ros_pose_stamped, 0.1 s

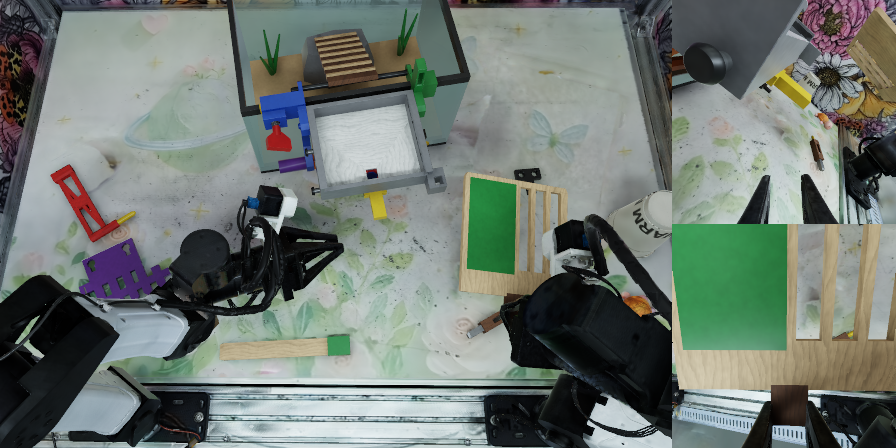R 114 -196 231, 43 24 -87, -3 -96 -28, 23. L 231 23 122, 35 -93 -13, -73 -36 59, 23. Camera -1 3 844, 34 2 -94, 1 -100 -2
right_pose: {position: {x: 0.1139, y: -0.1960, z: 0.2313}, orientation: {x: -0.966, y: 0.046, z: -0.215, w: 0.134}}
right_gripper: {position: 0.0233}
left_pose: {position: {x: 0.2308, y: 0.0230, z: 0.1220}, orientation: {x: 0.722, y: -0.216, z: 0.397, w: 0.524}}
left_gripper: {position: 0.0234}

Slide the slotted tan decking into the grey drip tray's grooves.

right_pose: {position: {x: 0.1058, y: -0.1683, z: 0.2289}, orientation: {x: -0.977, y: -0.004, z: -0.186, w: 0.100}}
right_gripper: {position: 0.0000}
left_pose: {position: {x: 0.2309, y: 0.0211, z: 0.1296}, orientation: {x: 0.706, y: -0.230, z: 0.409, w: 0.531}}
left_gripper: {position: 0.0236}
